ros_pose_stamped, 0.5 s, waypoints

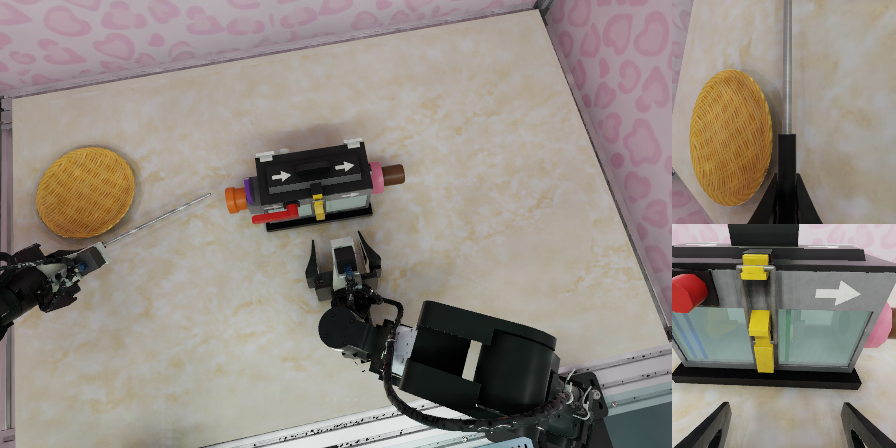R 327 -38 38, 98 -1 -20, -1 -100 1, 78. L 392 388 52, 56 -36 -75, -83 -24 -50, 11. Camera 156 3 767, 27 -6 -96, -21 -98 0
right_pose: {position: {x: 0.3269, y: -0.0380, z: 0.0379}, orientation: {x: 0.776, y: -0.001, z: 0.631, w: 0.005}}
right_gripper: {position: 0.0780}
left_pose: {position: {x: 0.3919, y: 0.3879, z: 0.0518}, orientation: {x: -0.703, y: 0.615, z: -0.353, w: 0.050}}
left_gripper: {position: 0.0109}

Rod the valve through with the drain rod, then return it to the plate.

right_pose: {position: {x: 0.3270, y: -0.0380, z: 0.0380}, orientation: {x: 0.776, y: -0.001, z: 0.631, w: 0.005}}
left_pose: {position: {x: 0.4240, y: 0.4426, z: 0.0737}, orientation: {x: -0.833, y: 0.420, z: -0.337, w: 0.128}}
left_gripper: {position: 0.0000}
